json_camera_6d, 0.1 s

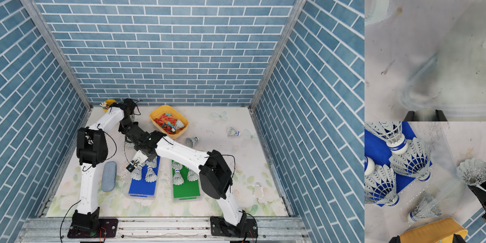R -179 143 837, -28 24 93, -74 -67 -5, 48. L -301 77 1026, -1 57 82, 100 -1 2, 18. Camera 881, 1 -64 -77
{"right": {"position": [-0.179, 0.143, 0.837], "rotation": [-0.614, 0.698, -0.368, -0.737, -0.674, -0.047], "gripper": 0.048}, "left": {"position": [-0.301, 0.077, 1.026], "rotation": [-0.019, -0.824, 0.566, 1.000, -0.007, 0.023], "gripper": 0.018}}

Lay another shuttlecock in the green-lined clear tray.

{"right": {"position": [-0.083, 0.121, 0.843], "rotation": [-0.923, 0.244, -0.296, -0.316, -0.921, 0.227], "gripper": 0.048}, "left": {"position": [-0.300, 0.034, 0.967], "rotation": [-0.019, -0.831, 0.556, 1.000, -0.007, 0.024], "gripper": 0.017}}
